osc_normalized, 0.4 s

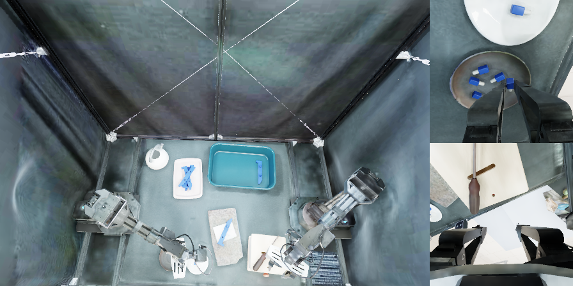R -236 -240 202, -32 17 -93, -48 -88 0, 45. L -204 160 48, -14 11 -98, -99 -11 13, 8. Camera -219 19 1258, 45 -1 -89, 2 -100 2

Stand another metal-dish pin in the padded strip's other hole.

[0.000, 0.000, 0.000, 0.000, 0.000, 0.000, -0.50, 0.097, -0.170, 0.078, -0.432, 0.087, -0.031, 0.95]
